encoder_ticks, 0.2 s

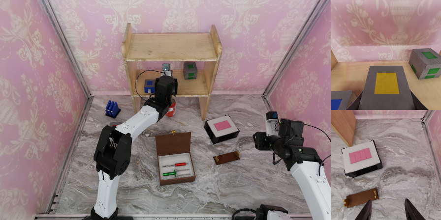R joints -7 58 50 -38 -5 -5, 298 -328 200, 71 0 -71, -1 -100 -1, 49. L joints -29 119 99 9 -25 -5, 574 66 286, 98 -6 -17, -6 -100 1, 51. Camera -119 70 883, 64 1 -77, 0 -100 -1
1972,2703,2617,1620,1988,1995,49,1720,3404,3179,2148,1758,1989,51

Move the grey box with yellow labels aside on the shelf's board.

1972,2703,2617,1620,1988,1995,50,1718,3453,3199,2132,1753,1971,46
